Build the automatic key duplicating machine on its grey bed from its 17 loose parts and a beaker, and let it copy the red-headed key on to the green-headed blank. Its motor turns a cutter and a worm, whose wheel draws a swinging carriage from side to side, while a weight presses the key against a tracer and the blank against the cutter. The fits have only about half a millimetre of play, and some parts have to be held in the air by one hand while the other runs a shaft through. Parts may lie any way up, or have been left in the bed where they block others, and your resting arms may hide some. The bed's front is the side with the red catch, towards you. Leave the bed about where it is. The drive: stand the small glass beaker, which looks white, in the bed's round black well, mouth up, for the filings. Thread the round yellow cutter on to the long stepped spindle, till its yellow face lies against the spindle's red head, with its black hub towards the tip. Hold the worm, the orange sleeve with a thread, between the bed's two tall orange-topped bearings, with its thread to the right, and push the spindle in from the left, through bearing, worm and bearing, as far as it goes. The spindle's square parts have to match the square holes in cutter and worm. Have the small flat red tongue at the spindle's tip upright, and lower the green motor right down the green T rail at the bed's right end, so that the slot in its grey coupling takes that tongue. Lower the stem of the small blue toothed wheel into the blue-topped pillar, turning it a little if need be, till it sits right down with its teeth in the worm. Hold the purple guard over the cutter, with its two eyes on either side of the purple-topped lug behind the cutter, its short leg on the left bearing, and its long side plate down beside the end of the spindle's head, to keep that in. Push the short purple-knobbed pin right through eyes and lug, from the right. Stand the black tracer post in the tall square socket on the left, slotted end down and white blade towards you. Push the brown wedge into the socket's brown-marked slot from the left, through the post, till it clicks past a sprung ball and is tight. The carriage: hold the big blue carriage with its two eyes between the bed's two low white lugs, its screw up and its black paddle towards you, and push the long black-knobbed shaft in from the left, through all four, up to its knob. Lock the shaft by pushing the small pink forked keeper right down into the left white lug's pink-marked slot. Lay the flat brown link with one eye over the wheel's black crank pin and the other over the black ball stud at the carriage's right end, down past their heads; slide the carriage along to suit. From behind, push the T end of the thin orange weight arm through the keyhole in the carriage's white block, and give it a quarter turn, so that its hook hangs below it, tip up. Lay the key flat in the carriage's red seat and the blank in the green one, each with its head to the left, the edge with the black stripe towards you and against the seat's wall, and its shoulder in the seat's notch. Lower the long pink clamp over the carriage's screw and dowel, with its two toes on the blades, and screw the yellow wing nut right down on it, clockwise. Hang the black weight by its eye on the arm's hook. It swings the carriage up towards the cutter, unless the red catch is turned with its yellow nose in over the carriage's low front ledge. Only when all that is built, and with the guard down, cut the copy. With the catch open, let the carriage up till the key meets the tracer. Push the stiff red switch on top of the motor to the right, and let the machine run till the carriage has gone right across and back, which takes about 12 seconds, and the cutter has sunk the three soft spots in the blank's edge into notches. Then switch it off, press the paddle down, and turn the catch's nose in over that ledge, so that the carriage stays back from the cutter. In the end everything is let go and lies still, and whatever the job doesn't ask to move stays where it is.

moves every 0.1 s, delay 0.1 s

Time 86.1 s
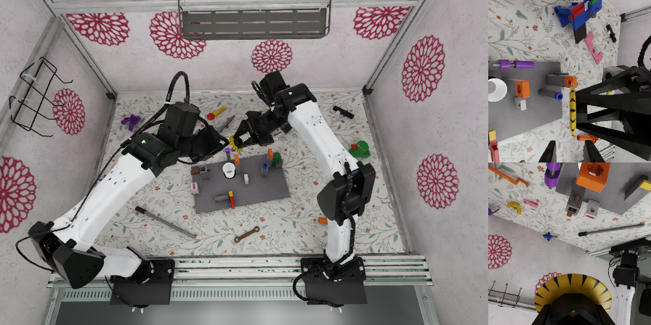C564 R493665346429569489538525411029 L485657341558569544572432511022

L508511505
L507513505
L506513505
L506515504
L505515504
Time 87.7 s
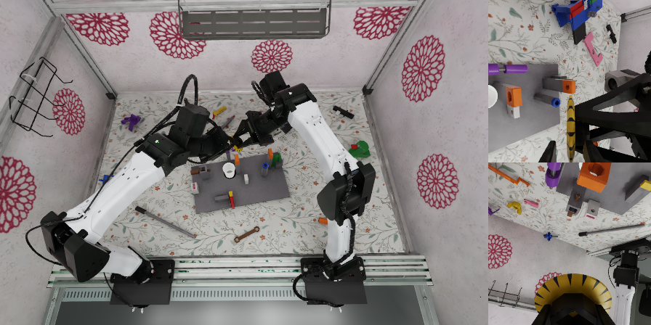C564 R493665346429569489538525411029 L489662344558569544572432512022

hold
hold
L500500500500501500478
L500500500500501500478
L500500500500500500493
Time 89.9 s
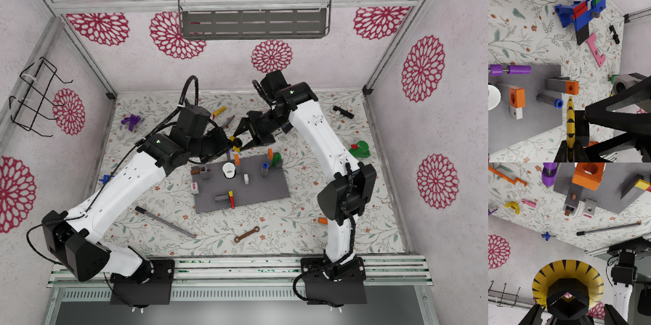C564 R495663345430570488539524411044 L489663344557569544573433512005

R522479505501496504500 L501497500
R516484511503495508500 L500497500
R509493510502493511500 L500497500
R504498506502491513500 L500497500
R500499503502490516512 L500497500
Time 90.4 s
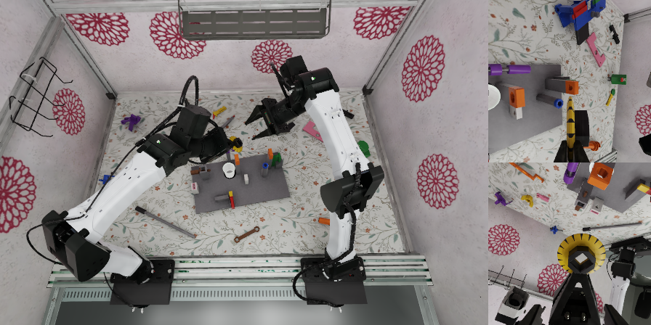C564 R503654349426567492539533414044 L489663344557569544573433512005

R497498502503489519512 L500497500
R498503503503489522520 L500497500
R499505504504490525514 L500497500
R498508503504492525512 L500497500
R497505501505494525505 L500498500
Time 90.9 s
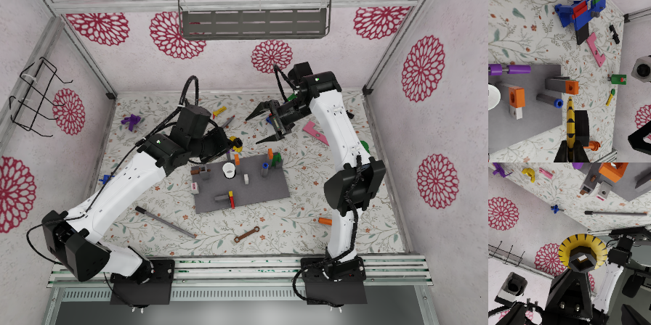C564 R504657350416552485540541418070 L489663344557569544573433512005

R495495500506496520500 L500498500
R494486497507497516500 L500498500
R494481495506498512500 L500498500
R495484491504498509500 L500498500
R495489490501498508500 L500498500
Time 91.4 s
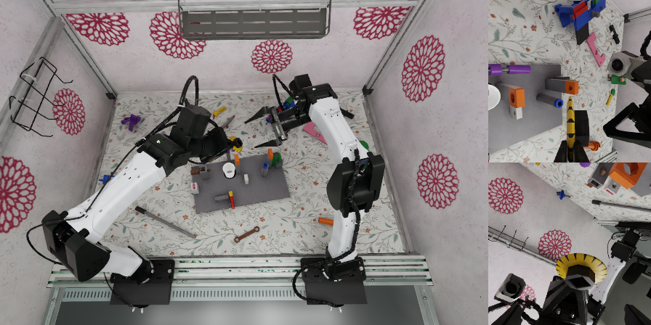C564 R503662351410540483536548420073 L489663344557569544573433512005

R495493490499498507500 L500498500
R494494490498499506500 L500498500
R495492491499499506500 L500498500
R495489492500499506500
R495486493500499506500
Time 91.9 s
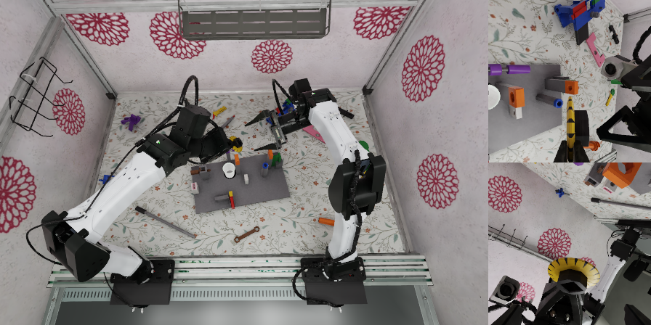C564 R503664349409538482535548420073 L489663344557569544573432512005

R496487494500499505500
R496488493499498505500
R496488493499498505500
R497489493500499504500
R498491495500499503500
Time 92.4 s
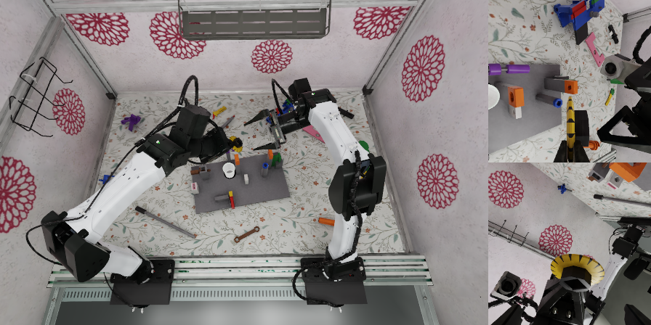C564 R502662349408535482535549420073 L489663344557569544573432512005

R500494497
hold
R500502501
R500503502
R500503502
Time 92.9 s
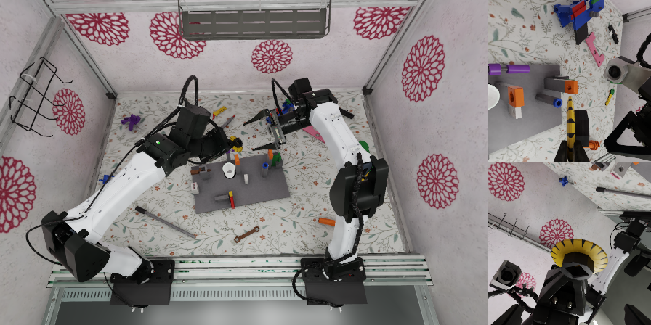C564 R502660347407533482534550420073 L489663344557569544573432512005

R500503502
R500503502
R500503502
R500503502
R500502502
R500503502
R500503502
R500504502
R500504502
R500502501
hold
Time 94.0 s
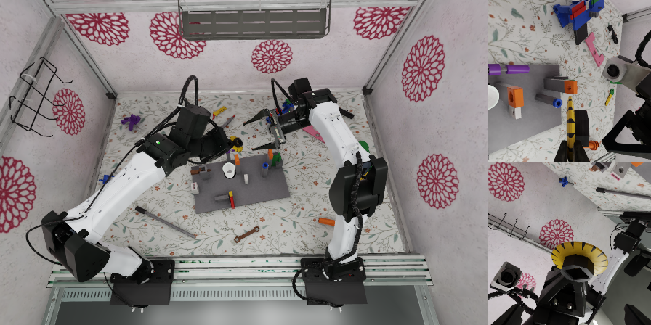C564 R502660348407533481534550420073 L489663344557569544572432512005

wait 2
R506502501506500498500
R512504502512500496500
R520503501518499493500
R527501499523500491500
R534498496526500489500
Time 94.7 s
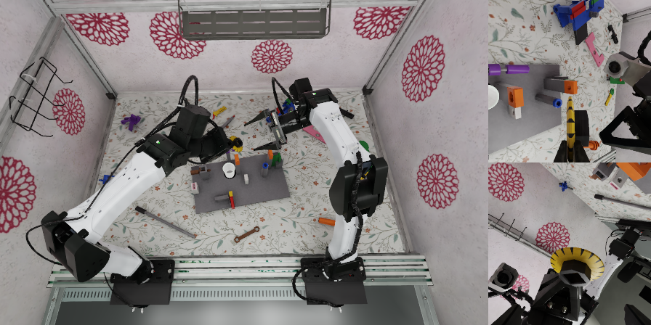C564 R504662349408537483536556426073 L489663344557569544572432512005

R536494492528499488500
R536494490528498487500
R536497490527497486500
R537502489525497485500 L503497503504502497495
R538503489525497484500 L505493507508503493495
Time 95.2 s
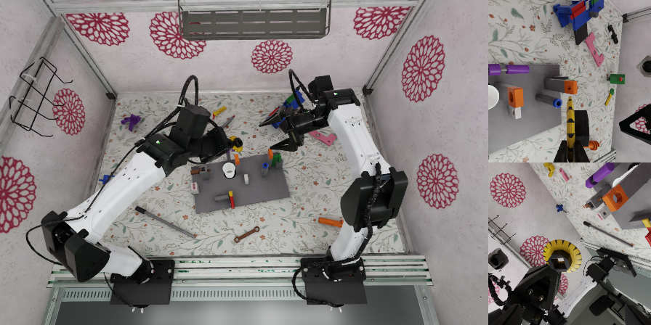C564 R516660348414550496544572447073 L490663344558569544572432512005

R538503487525496483500 L505496506510503493495
R538502487525495482500 L503500504509503493495
R538502486524494482500 L501502504507503495495
R539503485523494481500 L500502504506502496495
R540505483521493480500 L500501503505502497495
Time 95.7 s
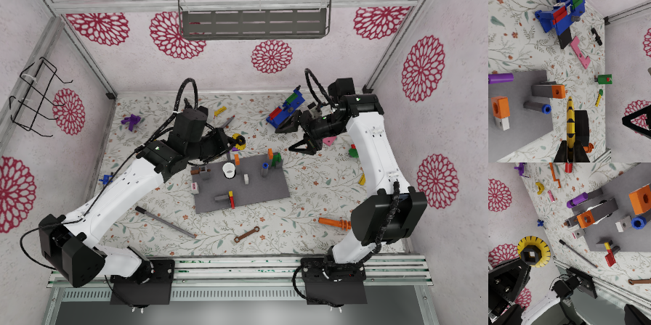C564 R528659345423563508559576471073 L491662345564560548567426502005

R540505482521493479500 L500501502505502497495
R539505481520492478500 L499501502505502497495
R539505480519492478500 L499502502505501497495
R540505479518491477500 L498502502505501497495
R541506478517491477500 L499502502504501497495
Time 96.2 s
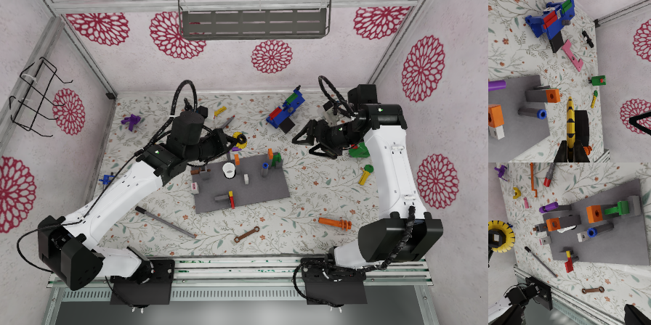C564 R542659339437575520576565495073 L492661346567554550564424496005

R540507477515490476500 L498501501505502497495
R540508476514490475500 L498501501505502497495
R538508475513490475500 L498501501505502497495
R537508475511491476500 L499501501505501497495
R528506481507494482500 L499501501503501498495
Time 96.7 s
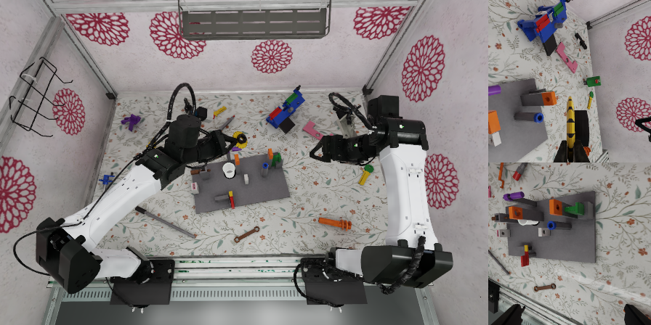C564 R555660332454584529589543516073 L492661346570549551562422491005

R523506484505495485500 L498502501503501498495
R521507485504496486500 L498501500504501498495
R520507485503498488500 L499496501508502496495
R517505486503499489500 L501491501511503494495
R513503489502500492500 L502488502512504494495
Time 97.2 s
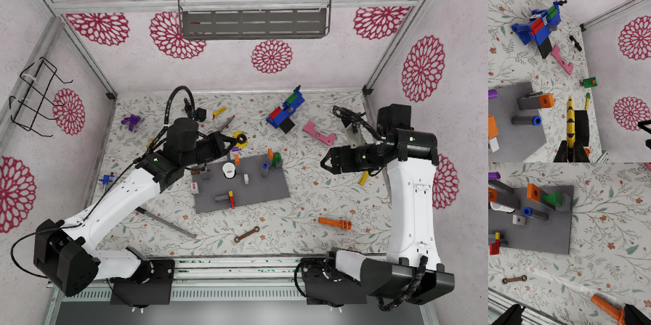C564 R561660327464588533593528525073 L492661345573544553559421486005

R510505492501501494500 L500492501510503495495
R508505494500501496500 L498497499508502496495
R507505495499502496500 L496503497506502497495
R506504495499502497500 L497503497505501498495
R506504496500502497500 L497503498504501498495
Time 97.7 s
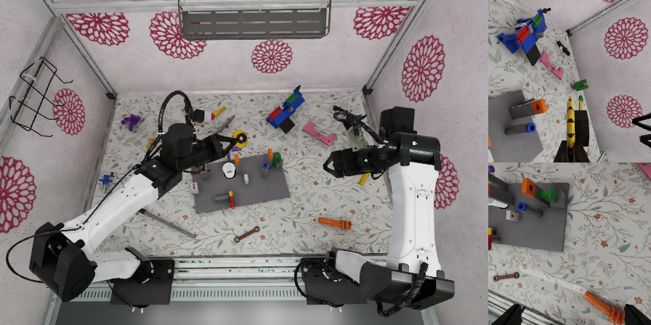C564 R563660326467588533593524528073 L492660345576536554554419476005

R505504496500502498500 L496502498504501498495
R504502498 L496503498503501498495
R502500501 L497502499
R501500502
R500500502
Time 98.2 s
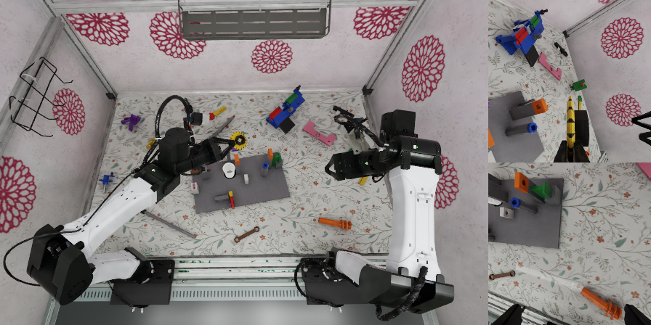C564 R564661324470589533594522526073 L491660344577532554553419473005

L499502500
L499503500
L499502500
hold
hold
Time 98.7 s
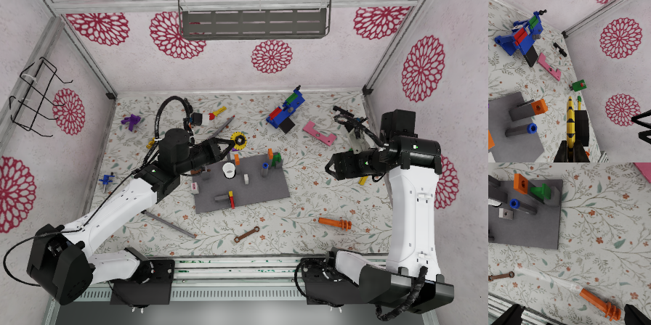C564 R564661325470589534594522526073 L491661344578532554552419473005

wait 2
R493499502497502505500
R486498505496504510500
R478496510492507516500
R471493515490508520500
R466490518488508523500
R464488518487509524500
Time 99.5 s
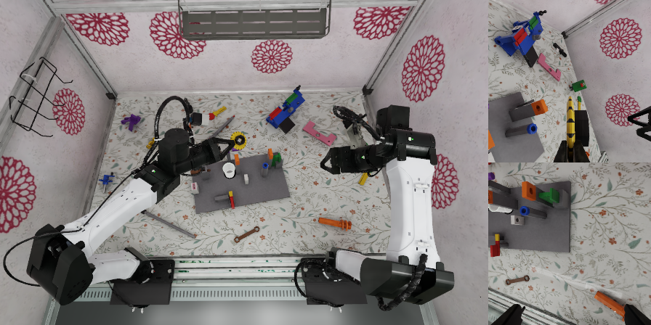C564 R560662328462588530592534518073 L490661344578532554552419472005

R464487516486509524500
R463487515484509524500
R462487514483509524500
R462488513482509524500
R462489512481509523500
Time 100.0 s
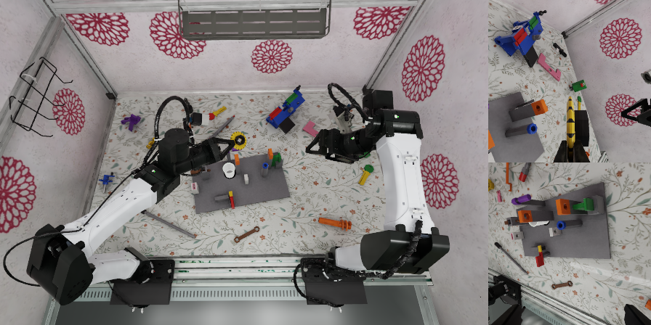C564 R549660335445581521583556500073 L490661344578532554552419472005

R463488512480509522500
R463488512479508522500
R463488511479508521500
R463489510478508521500
R463489510477507520500
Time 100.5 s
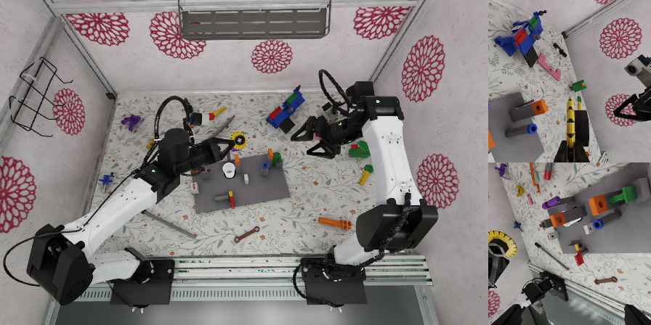C564 R538660341430571510568570478073 L490661344578532554552419472005

R463488511477507519500
R463489511476506519500
R463490509475506518500
R463490508475506518500
R463491508475505517500
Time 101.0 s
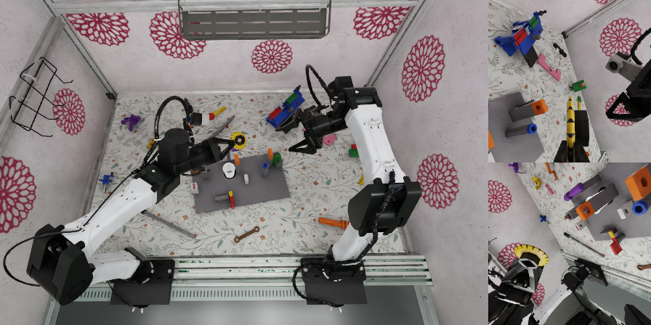C564 R526659346419559499553571454073 L490661344578532554552419472005

R463490508475505517500
R462491509475504516500
R463492508475504515500
R472491506481503512500
R475492505484502511500
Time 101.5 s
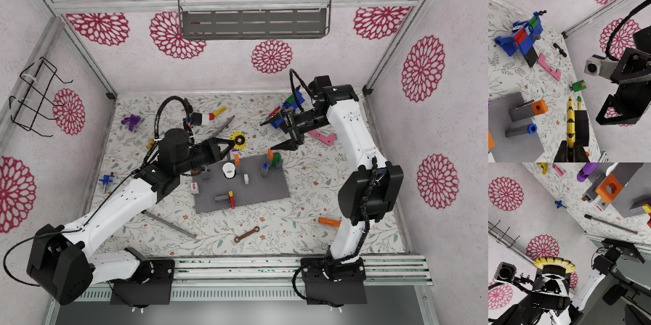C564 R514660348412546490540562432073 L490661344578532554552419472005

R477492504487501510500
R477494503488500509500
R479495503489499508500
R483496501491499507500
R485497499493499506500
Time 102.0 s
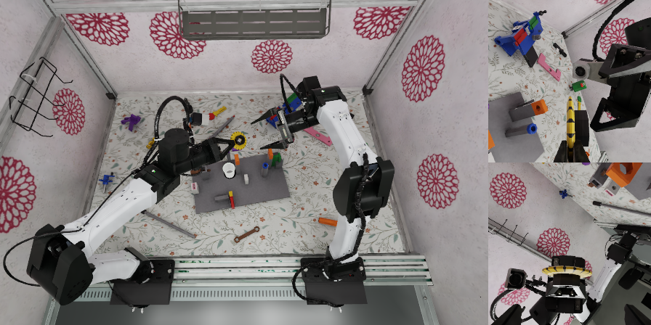C564 R507661349409539486535554424073 L490661344578532554552419472005

R486496497494499505500
R486498495494498505500
R486499493493498504500
R488498494494498504500
R491498495495498504500
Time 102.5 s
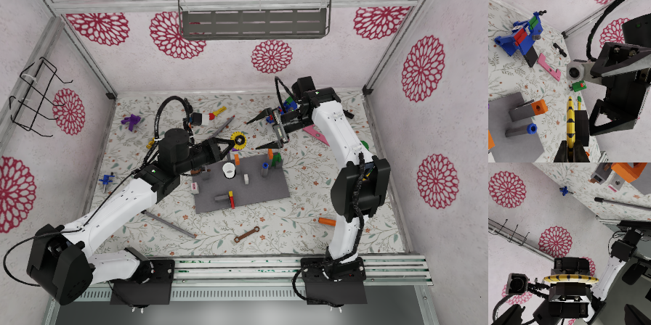C564 R504661349409537484535552422073 L490661344578532554552419472005

R493497496496498504500
R495497496496499504500
R495497496496499504500
R495497496496499504500
R495496496497498504500
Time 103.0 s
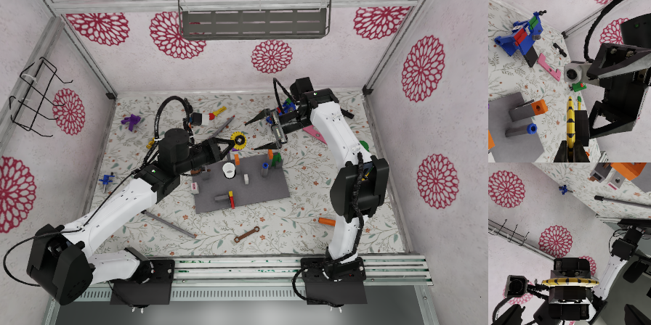C564 R503661349408536483534551421073 L490661344578532554552419472005

R497497497498499503500
R498499499
hold
hold
R500502500
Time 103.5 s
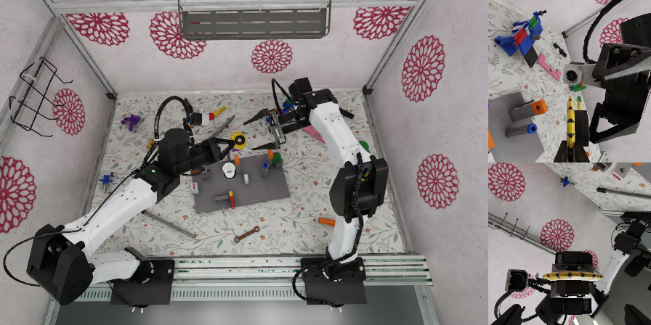C564 R502660348407533482533550420073 L490661344578532554552419472005

R500502500
R500502500
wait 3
R492503501
R485504502
R484503502
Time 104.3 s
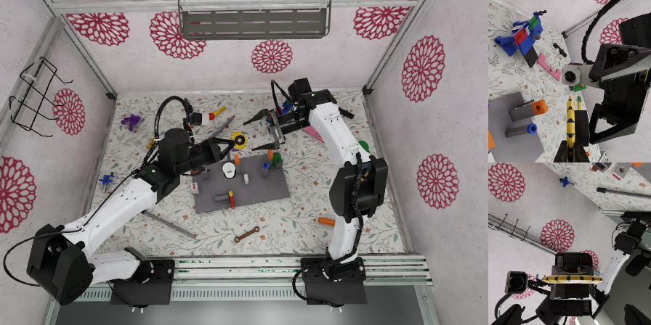C564 R501661348407533481534549420073 L490661344578532554552419472005

R486500502
R489500502503502499500
R494499502503502499500
R494496501504501499500
R494491501506501500500
